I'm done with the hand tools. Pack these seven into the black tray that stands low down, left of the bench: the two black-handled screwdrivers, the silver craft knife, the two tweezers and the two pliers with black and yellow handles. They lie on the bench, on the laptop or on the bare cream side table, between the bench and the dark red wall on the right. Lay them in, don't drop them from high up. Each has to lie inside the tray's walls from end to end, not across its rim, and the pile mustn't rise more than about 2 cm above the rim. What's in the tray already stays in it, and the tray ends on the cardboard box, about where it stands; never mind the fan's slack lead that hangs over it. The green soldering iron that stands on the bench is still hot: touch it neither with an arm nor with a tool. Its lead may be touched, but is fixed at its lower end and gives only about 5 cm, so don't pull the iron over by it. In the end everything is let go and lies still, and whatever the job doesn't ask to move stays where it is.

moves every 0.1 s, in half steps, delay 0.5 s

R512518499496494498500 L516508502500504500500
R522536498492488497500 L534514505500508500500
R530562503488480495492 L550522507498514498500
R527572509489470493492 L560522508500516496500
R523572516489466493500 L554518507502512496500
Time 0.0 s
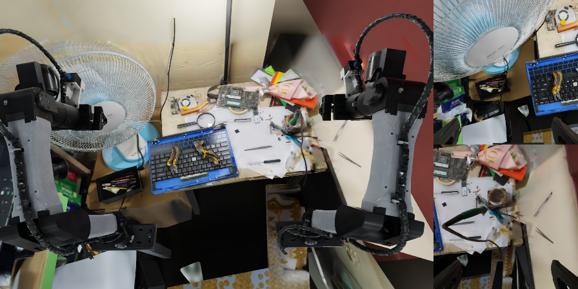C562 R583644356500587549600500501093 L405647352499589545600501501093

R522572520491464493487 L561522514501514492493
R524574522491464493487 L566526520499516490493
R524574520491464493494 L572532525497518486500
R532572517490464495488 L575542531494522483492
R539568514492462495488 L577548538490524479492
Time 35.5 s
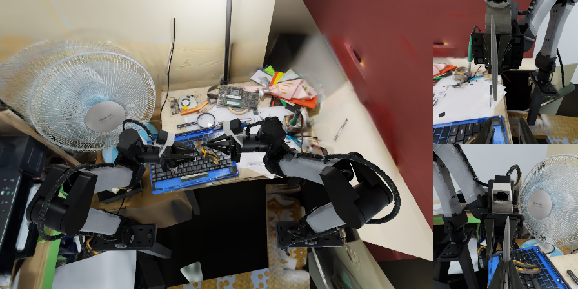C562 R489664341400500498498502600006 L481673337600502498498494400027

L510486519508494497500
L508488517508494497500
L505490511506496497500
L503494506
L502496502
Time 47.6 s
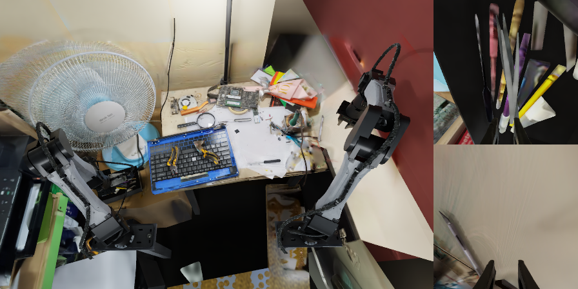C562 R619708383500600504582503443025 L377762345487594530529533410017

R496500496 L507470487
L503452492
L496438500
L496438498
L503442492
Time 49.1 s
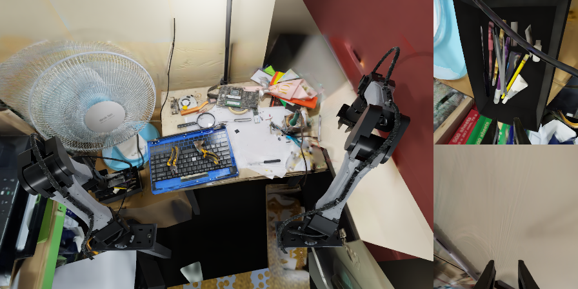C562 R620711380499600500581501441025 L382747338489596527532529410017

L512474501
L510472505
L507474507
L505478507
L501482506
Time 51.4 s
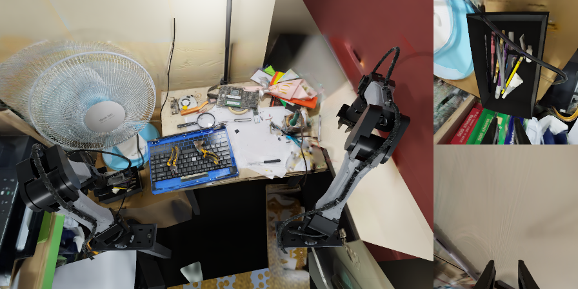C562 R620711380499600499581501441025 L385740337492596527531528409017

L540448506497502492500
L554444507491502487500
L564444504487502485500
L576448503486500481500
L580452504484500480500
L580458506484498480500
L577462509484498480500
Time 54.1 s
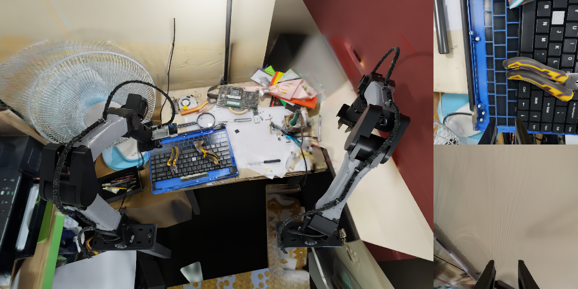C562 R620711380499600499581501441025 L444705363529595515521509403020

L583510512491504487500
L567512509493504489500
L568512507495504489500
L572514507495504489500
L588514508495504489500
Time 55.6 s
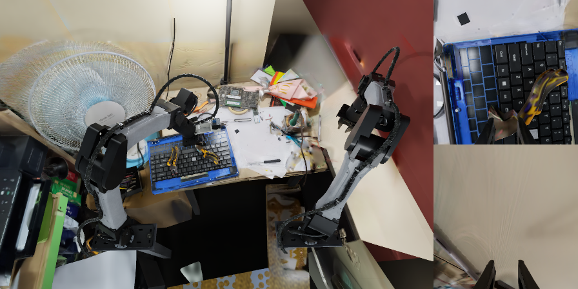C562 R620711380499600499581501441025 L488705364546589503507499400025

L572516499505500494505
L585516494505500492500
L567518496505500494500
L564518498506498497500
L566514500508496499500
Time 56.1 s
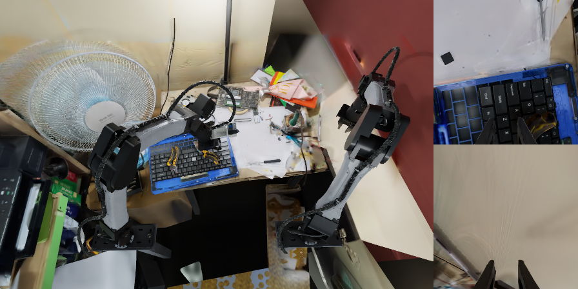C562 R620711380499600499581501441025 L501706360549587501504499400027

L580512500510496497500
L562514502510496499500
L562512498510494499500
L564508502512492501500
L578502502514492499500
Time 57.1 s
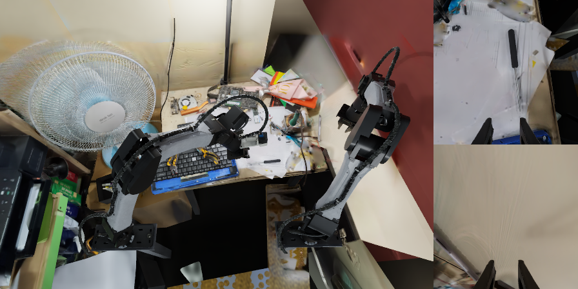C562 R620711380499600499581501441025 L527704352554584504500504400029

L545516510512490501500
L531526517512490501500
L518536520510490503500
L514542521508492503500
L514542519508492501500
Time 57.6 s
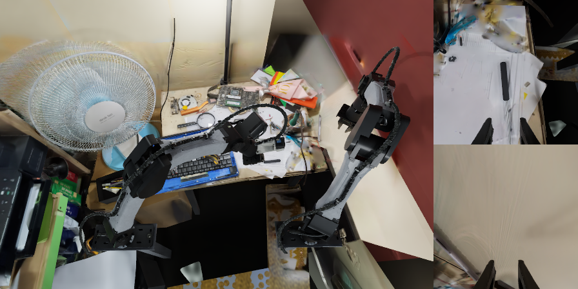C562 R620711380499600499581501441025 L540702347555583509502509400029

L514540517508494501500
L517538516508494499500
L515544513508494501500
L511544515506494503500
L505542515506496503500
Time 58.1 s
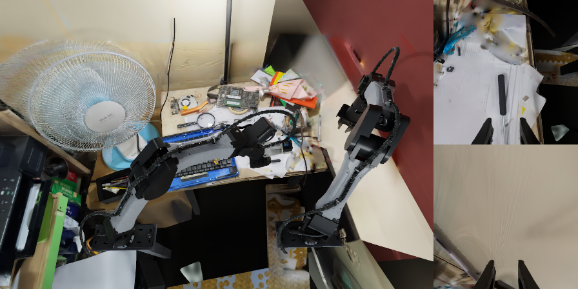C562 R620711380499600499581501441025 L544704346554583512504512401029

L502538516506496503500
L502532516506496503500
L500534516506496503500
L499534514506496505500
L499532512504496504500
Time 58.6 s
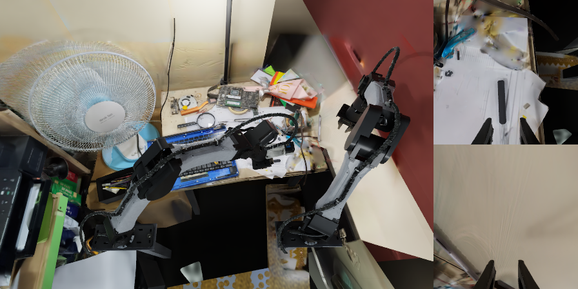C562 R620711380499600499581501441025 L546705346555582514505514401029

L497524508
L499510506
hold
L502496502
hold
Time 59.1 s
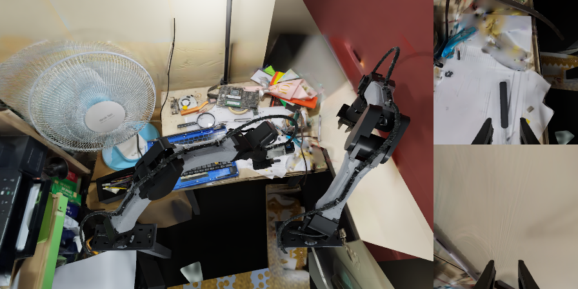C562 R620711380499600499581501441025 L547708348554582516506515401029

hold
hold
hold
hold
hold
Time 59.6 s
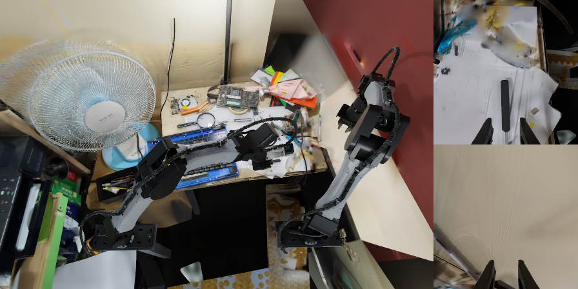C562 R620711380499600499581501441025 L547710348554583517507516402029

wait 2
R483500510504490498500
R466502521508480497500
R447494531513470495500
R438482540517464494500
R443476545519466494500
R460478536515474495500
R469490529513476495500
R474498522512474497500
R472502517510474497500
R474496520512476497500
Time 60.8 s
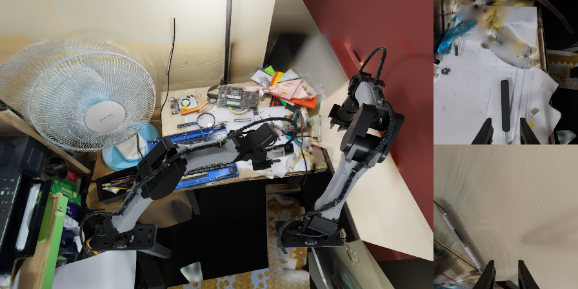C562 R612711382500600502587501451025 L547710348554583517507516402029

R480494522513478495500
R482496522512480497500
R484500521512480497500
R484504521512478497500
R482502518510480497500
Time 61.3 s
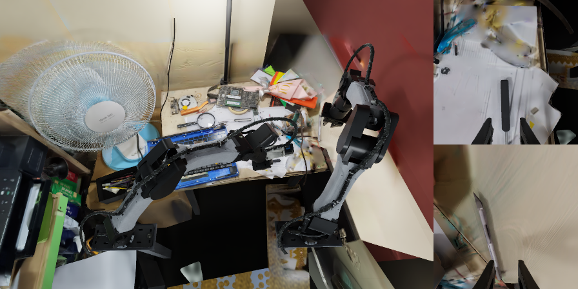C562 R606711386502600508594501465025 L546710348553583517507516402029

R486496519510486499500
R490492517508490499500
R493490513508492501500
R493492511506494501500
R493492511506494501500
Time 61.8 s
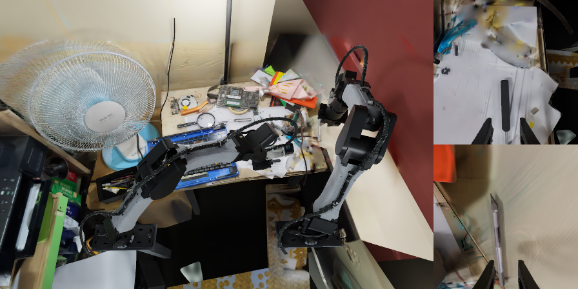C562 R604712387503599512597500474025 L546710348554583517507516402029

R493492509504496500500
R493496507
R494498503
hold
hold
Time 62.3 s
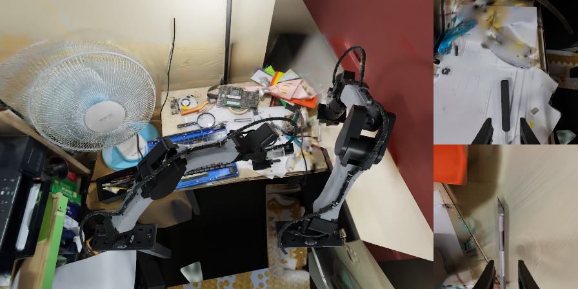C562 R604712388503599514598500478025 L546710348554583517507516402029

hold
hold
R502510500 L500508502
R502522500500502500500 L499520506502498498500
R500532500 L499528506502496498500
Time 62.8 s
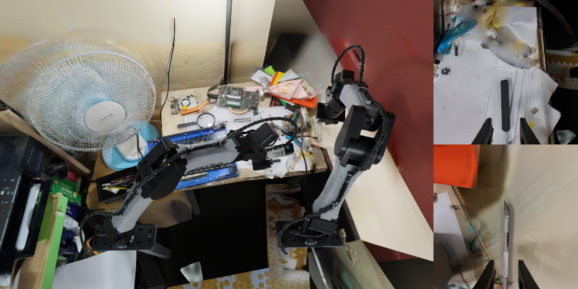C562 R603712389503599515598500480025 L547710348554583517507516402029

R500536498 L499534506
R500536500498504502500 L495540506
R500536500 L492544503
R500538496 L490544501
R499544492496504502500 L490544499
R499546492494504501500 L490542499
R499540492494504501500 L490538499
R500534496496504502500 L490532499
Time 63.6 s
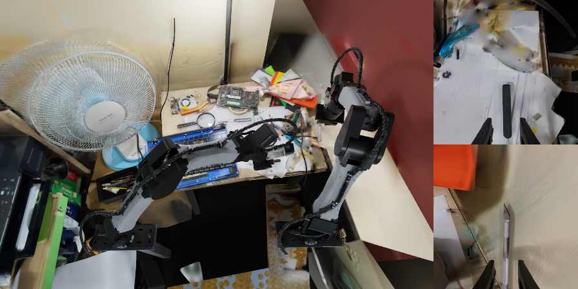C562 R603714390503598518598500480025 L548711349556581518508517402029

R501534494494504501500 L492528499
R499532492492504503495 L492526499500496504495
R499530492492504503495 L490526499500496504495
R499530492492504503490 L490528499500496504490
R499528492494504501490 L490524501500496504490
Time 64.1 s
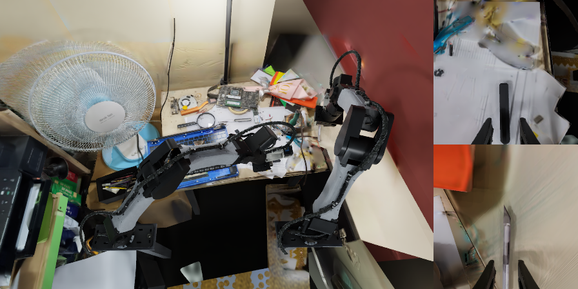C562 R603716390504598519598500480025 L547714349556581518508517402029

R501520494496502502491 L494516503500498504490
R500510496498502500493 L498504504502498502492
R502510496496500500495 L498502502500498502493
R503510494496500500495 L498502500500500502495
R503510494496500500495 L498502502500500500495
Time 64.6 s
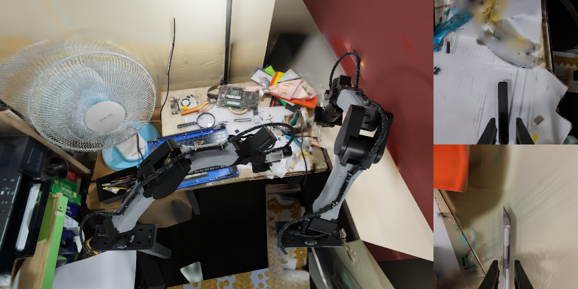C562 R602719389503599517598501479013 L547717349555582518508516402017

R503510494496500500495 L498502500500500500495
R503510494496500500505 L500502498500500500505
R503510494
R502510496
R502510496
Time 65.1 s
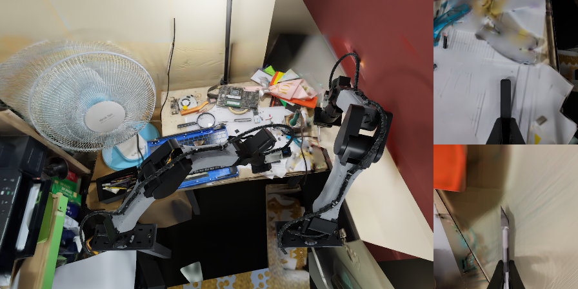C562 R602719390502598517598502478007 L547717349554582519509517402010

R500510496
R500510496
R500510496
R500510496
R500510496
R502492498 L490478501
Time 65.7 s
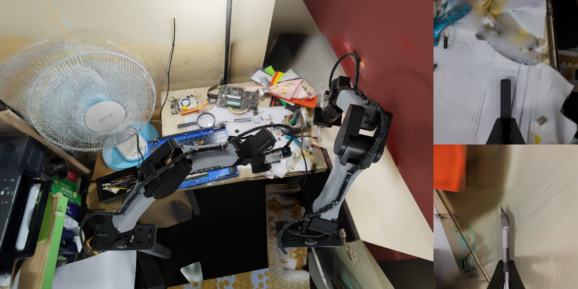C562 R602719390502598517598501478007 L547717349554582519509517402010

R504474500498500500500 L482454504498502502500
R507456511502500498500 L459444512494504503500
R512438521509500495500 L434432518491506505500
R517422534515500493500 L419420526490508503500
R515418548521500494500 L415420528490510499500
R513416555525500494500 L419422522490512495500
R512416561529500495500 L422430515490514495500
R508430547522500496500 L447440505495514493500
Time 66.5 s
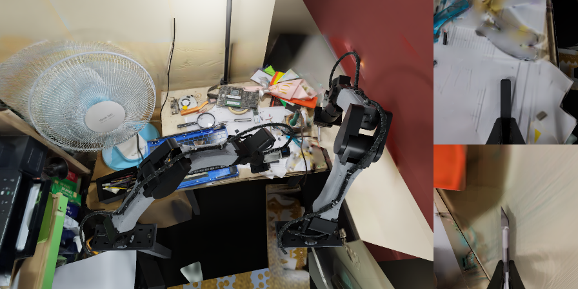C562 R602717390502599516598502478007 L543717350552584517509514401010

R495432552524500498500 L447442505495514493500
R482430563530500501500 L441442506495516491500
R473426574534500503500 L429440511493514493500
R458424576535500509500 L420438518495512493500
R449424573535500513500 L420438516495512493500
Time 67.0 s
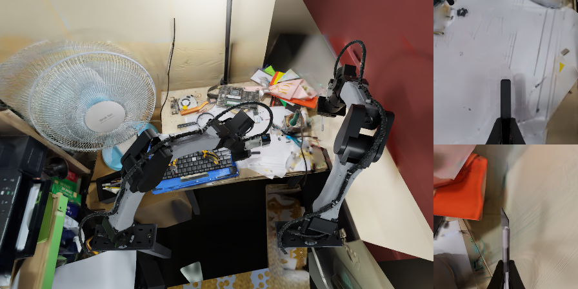C562 R605708398505596526598501478007 L524712357547587510509507401010

R441428567533500515500 L423442509495514493500
R434432556530500519500 L421440504495512493500
R429430551528502521500 L421440502495512493500
R427428549528502523500 L419436502497510494500
R426424543526502523500 L420434500497508494500
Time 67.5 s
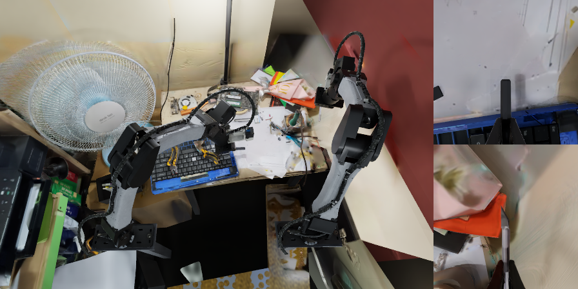C562 R600702407503593537597506478007 L509710362546589504507501400010

R424420539526500523500 L420432496498508496500
R424416537526500523500 L420432494498506496500
R445418533524500518500 L445440489499508494500
R445414529524502518500 L443440484500506496500
R439410528524502520500 L437440484500504496500
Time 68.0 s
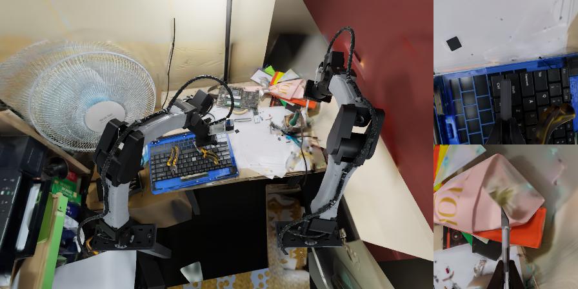C562 R588700412494590543596517478007 L494708366544590500507497400010

R429406527526500523500 L423436485500502496500
R439408524526498519500 L439438488
R438404522526498519500 L439442482504500496500
R436402520526500521500 L436446476504500498500
R426402517524500522500 L422446472504498500500
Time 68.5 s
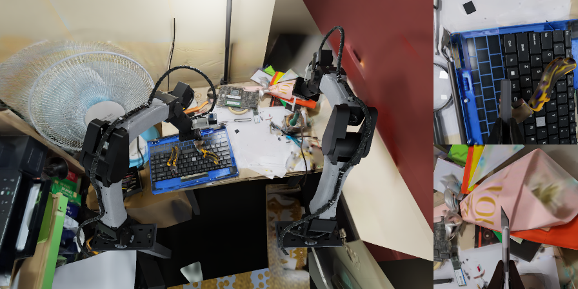C562 R576698415484588545593529477007 L479703368542591499508496400010

R440410514522498518500 L439448482
R437412510522498520500 L436456478508500501500
R433412510522500524500 L433464469508500501500
R425408509522500526500 L423466464506498503500
R411406505521498528500 L415468468510496503500
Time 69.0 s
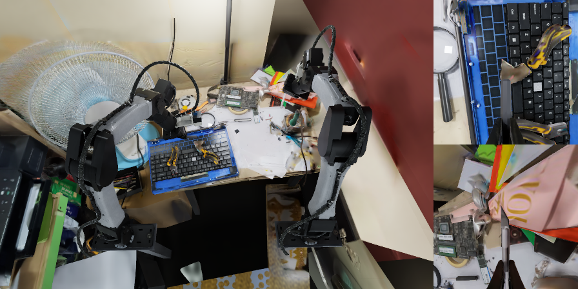C562 R563695417475584548589540477007 L464698367540592501512496401010

R407408503521496530500 L417474466512496503500
R417410502519498530500 L427482461510498503500
R416410500519498532500 L431488465512500503500
R412408499519498532500 L433492467514500501500
R420408498519498530500 L441494470512500501500
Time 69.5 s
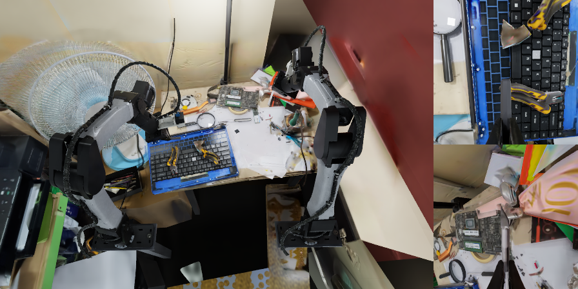C562 R550692417466580549584550477007 L449696364537593505518498402010

R414406498519496532500 L443496470514500501500
R412404496519496534500 L444500473514502501500
R422406496519496532500 L452500473514502501500
R416406492519496534500 L452504475514504501500
R413404490519496536500 L452510475514504501500
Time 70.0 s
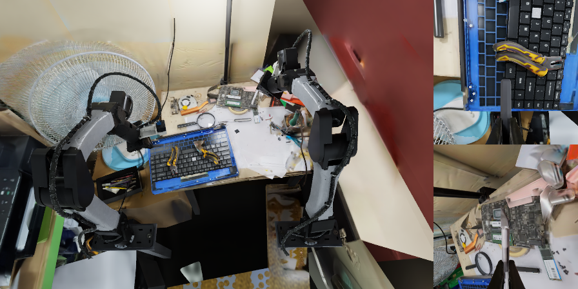C562 R533689416454574549575562477007 L433700356534594508524499403010

R421404490519496534500 L456508478514504501500
R417400488519494536500 L456512478514502501500
R413400486518494538500 L456514482516504502500
R423402487519494536500 L461512484514504501500
R418402480516494538500 L459518484514504501500
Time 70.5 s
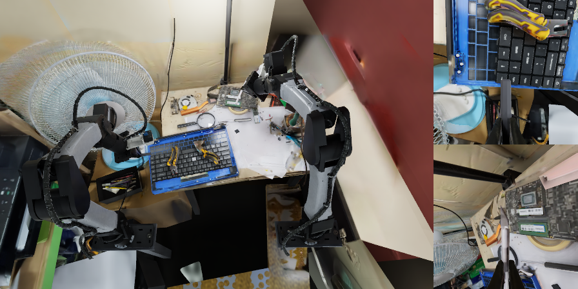C562 R520688414444568548566571477007 L424705351532594511527501404010

R416400478516492540500 L458526482514504503500
R431402481517494534500 L465522485512504501500
R436404478517492536500 L465530487512504501500
R438408474517490536500 L461538488512506501500
R446410475515492534500 L465540487510504501500
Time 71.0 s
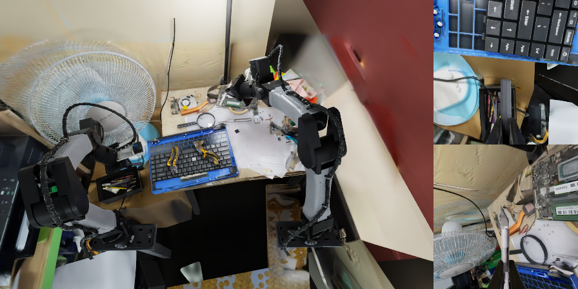C562 R503686409432558545553581476007 L413713345531594514530504405010

R445412465515488534500 L467546489510504501500
R446412457512486537500 L466550497512506501500
R457414462513486533500 L470540499510506501500
R465418450511482535500 L472542501510504501500
R470418441510480537500 L473544505512506501500
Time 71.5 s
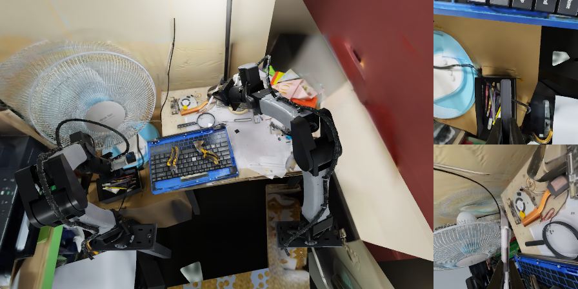C562 R491685404423549541541587473007 L405723339529594517533506406010

R479430422508474537500 L476550504510504501500
R484434414506472537500 L479550506510504499500
R488426435511474531500 L485530513512504501500
R496426435513474531500 L485526515512504501500
R501428432513472531500 L487528515510504499500
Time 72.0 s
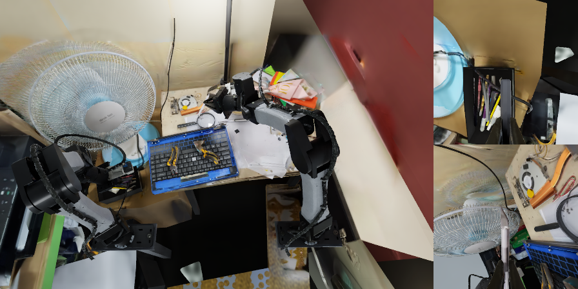C562 R484687395415541533531590469007 L399734336528594518533508406010

R504434434511474529500 L491528511508502499500
R506440434511474529500 L493532511506502497500
R506442434511474529500 L490536517508502499500
R500442436513476529500 L490544519506502497500
R493438445513478529500 L488546525508502499500
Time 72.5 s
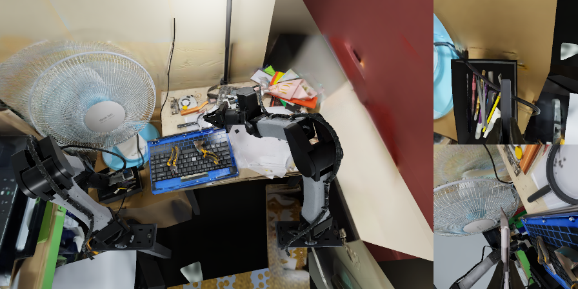C562 R484692380407532518524590463007 L396744336527594520533510406010

R484430460517482530500 L485540531510502501500
R475432465517484530500 L487536533512502501500
R469440471515488528500 L489528529510502499500
R466450475514490525500 L491524527508502499500
R470458481512492521500 L494514524508502499500
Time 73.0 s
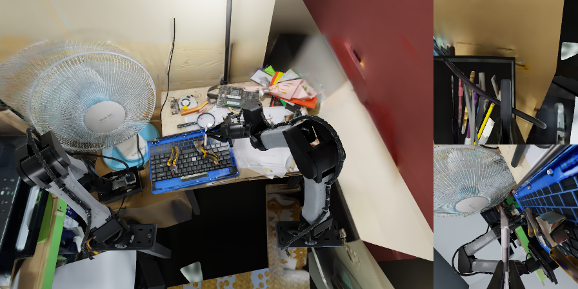C562 R486695367403524505520588458007 L395755335528594518533508406010

R471456487512494519500 L498508520506502497500
R482456494515496515500 L501500514504502496500
R490458499515498513500 L503496514504502496500
R494460501515500511500 L503494512504502496514
R496462502515500510500 L503494510503502494511
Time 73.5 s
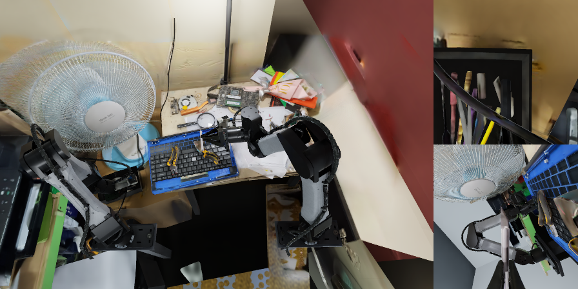C562 R481692362401513499512590459007 L393763338527594521533511406010

R496466502515500510500 L503494508503502494507
R496468502513500507500 L503494506503502494500
R496470502511500507500 L508494503501502494500
R498476502510500505500 L510494499501502494500
R498480502508500505500 L510486499
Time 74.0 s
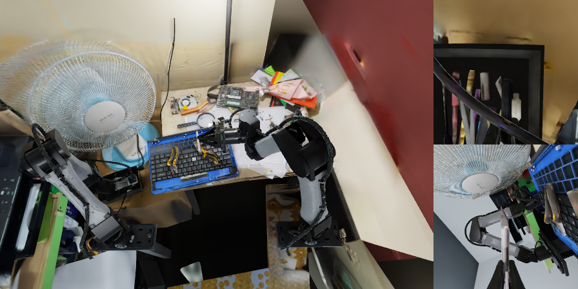C562 R479690361400509498509591459007 L393764339526594522533513406021

R500482502506500503500 L506478497
R500486502 L502462496
R500488502 L500446496
R500488502 L500436496
R500492502 L501436492
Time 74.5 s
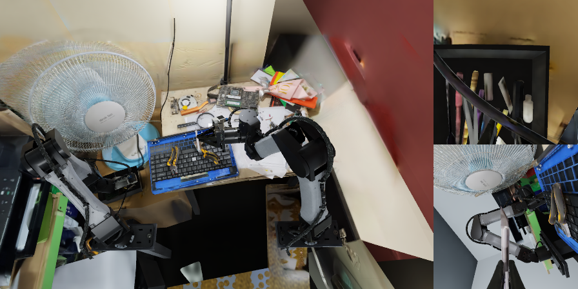C562 R479688361400507498507593463007 L393764339528594522533512406021

R500496502 L503440488
L504442484
L503458486
L503460486
L503464488
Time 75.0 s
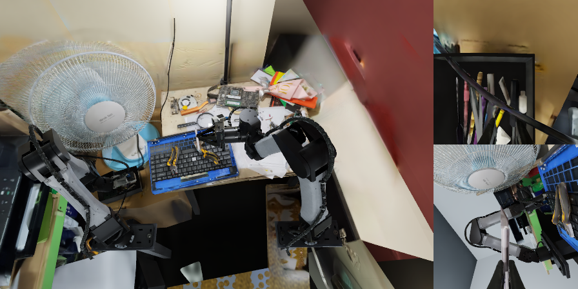C562 R479686361400506499506593464007 L394756339528593523532513406021

L501462490502498498500
L499468494
L501472494
L501476494
L500474496
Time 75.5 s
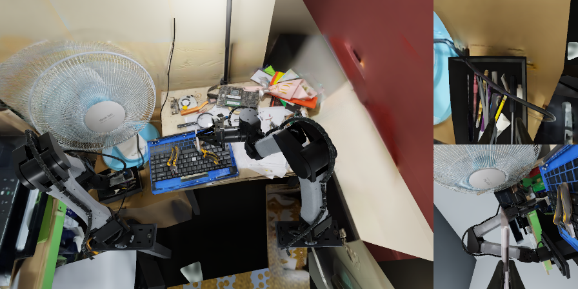C562 R479686361400506498506593465007 L394748338529593522531512406021

L498472498504500502500
L496472498
L496478498
L498486498
L498490498
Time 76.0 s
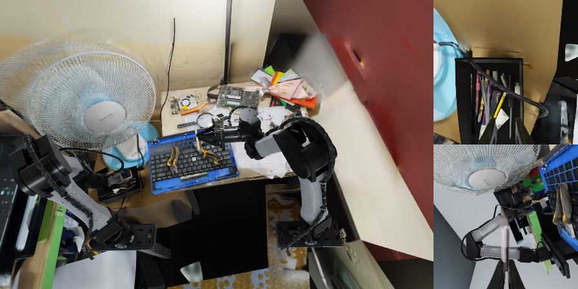C562 R479686361400506498507593465007 L395744337529593523532513406021

L498492498
L496492500
L496492500
L496492500
L496494500
